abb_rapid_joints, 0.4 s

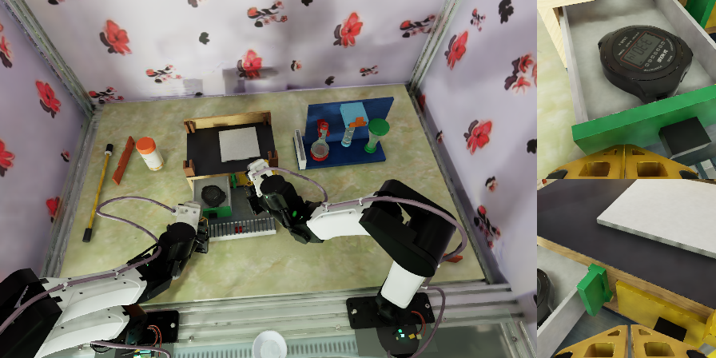R joints 50 99 41 33 16 7, 329 10 93, 77 48 -42, 53 -85 0, 0. L joints -47 67 9 25 -26 -16, 250 155 54, 84 -22 -50, -26 -97 -1, 0. Camera -117 -19 841, 52 -2 -85, -7 -100 -2
T_ROB_R: MoveAbsJ [49.6,99.0,40.8,32.9,15.8,6.8], vmax, fine, tool0;
T_ROB_R: g_MoveTo 0.0;
T_ROB_L: MoveAbsJ [-46.7,67.1,8.6,25.3,-26.1,-15.7], vmax, fine, tool0;
T_ROB_L: g_MoveTo 0.0;

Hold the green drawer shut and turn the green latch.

T_ROB_L: MoveAbsJ [-36.4,78.6,15.3,33.1,-15.2,-8.6], vmax, fine, tool0;
